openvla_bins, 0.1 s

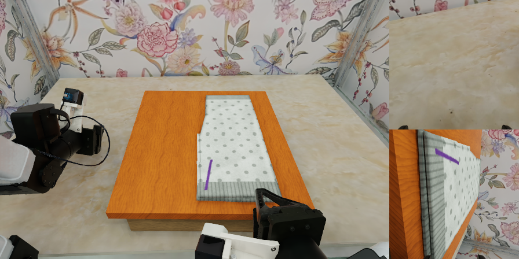R 103 116 354, -16 -36 92, 0 -93 -36, 34. L -280 -6 605, 1 -34 94, 98 17 5, 68. Camera 472, 0 -75 -66

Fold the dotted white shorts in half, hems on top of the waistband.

129 116 133 121 127 128 113 128 128 128 128 128 128 187
